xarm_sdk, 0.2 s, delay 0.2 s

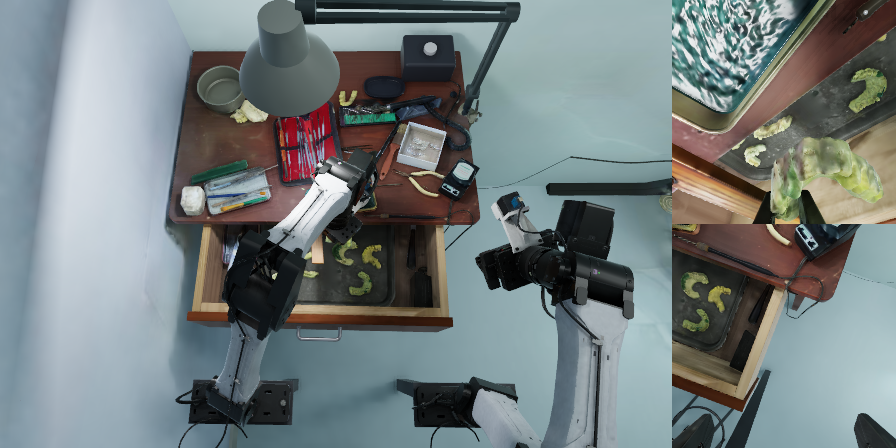R 268 -264 191, 40 14 -91, 35 -94 0, 85. L 355 50 24, -10 11 -99, -66 -75 -2, 16. Camera 72 25 916, 33 2 -94, 1 -100 -1
right.set_servo_cartesian([268.2, -264.5, 190.5, 179.8, -25.1, 20.3])
right.set_gripper_position(763)
left.set_servo_cartesian([354.6, 50.0, 24.1, -178.9, 8.7, -41.5])
left.set_gripper_position(145)

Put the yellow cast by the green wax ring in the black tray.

right.set_servo_cartesian([268.3, -264.4, 190.4, 179.9, -25.1, 20.3])
right.set_gripper_position(767)
left.set_servo_cartesian([337.6, 28.3, 0.6, -178.4, 9.0, -64.5])
left.set_gripper_position(0)
